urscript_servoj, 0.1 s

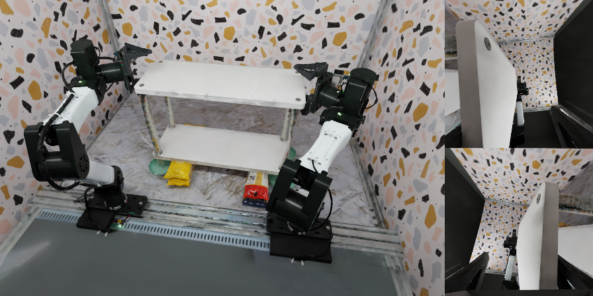R joints -27 45 44 9 -80 90, 238 -241 392, 61 79 3, 13 -6 -99, 94. L joints 13 54 50 9 78 -90, 254 197 401, 42 -91 3, -8 0 100, 94. Camera -476 -133 770, 73 11 -68, 15 -99 0
servoj([-0.4782, 0.7938, 0.7744, 0.1639, -1.3879, 1.5734]) # right
rq_move(1) # right
servoj([0.2348, 0.9434, 0.8789, 0.1584, 1.3696, -1.5794]) # left
rq_move(1) # left

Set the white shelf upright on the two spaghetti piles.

servoj([-0.4855, 0.8647, 0.7605, 0.0735, -1.3608, 1.5264]) # right
rq_move(0) # right
servoj([0.2479, 0.9958, 0.8192, 0.1222, 1.3541, -1.5100]) # left
rq_move(0) # left
